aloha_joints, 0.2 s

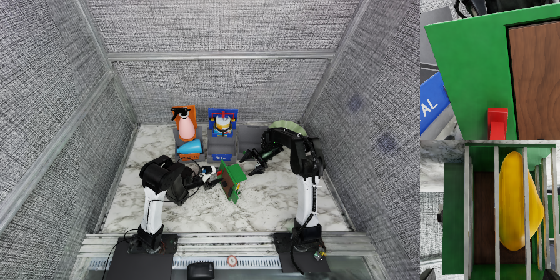R joints 7 128 94 -92 -61 52, 310 -115 117, -38 84 -40, -91 -41 1, 79. L joints -29 119 25 85 36 16, 297 23 78, 40 -91 -12, -91 -37 -17, 58. Camera -156 56 856, 66 1 -75, -1 -100 -2
[-0.506, 2.075, 0.438, 1.488, 0.633, 0.274, 0.62, 0.122, 2.241, 1.641, -1.599, -1.063, 0.901, 0.85]

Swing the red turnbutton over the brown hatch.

[-0.506, 2.073, 0.438, 1.487, 0.633, 0.274, 0.62, 0.122, 2.241, 1.641, -1.599, -1.063, 0.901, 0.85]
